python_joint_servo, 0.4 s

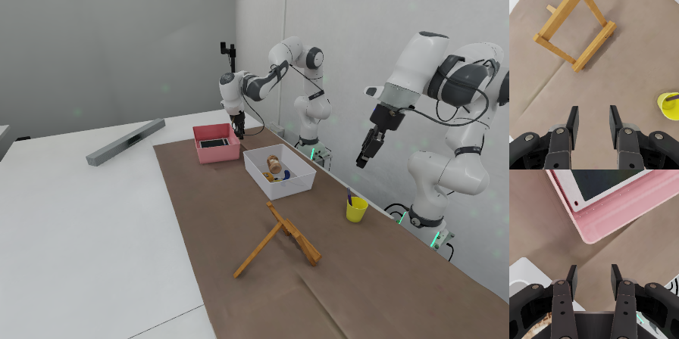R joints 13 9 -2 -105 -9 93 51, 506 -336 161, -28 -24 -93, -54 -77 36, 40. L joints 13 -36 -13 -127 -14 110 55, 442 383 354, 31 -7 -95, -71 -68 -19, 34. Camera 1005 826 727, -38 -76 -53, -90 44 0
right.servo_j([0.224, 0.152, -0.027, -1.825, -0.164, 1.628, 0.890])
right.gripper.move(0.040)
left.servo_j([0.221, -0.634, -0.223, -2.221, -0.240, 1.918, 0.954])
left.gripper.move(0.034)

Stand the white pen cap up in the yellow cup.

right.servo_j([0.179, 0.202, -0.105, -1.786, -0.229, 1.649, 1.147])
left.gripper.move(0.035)
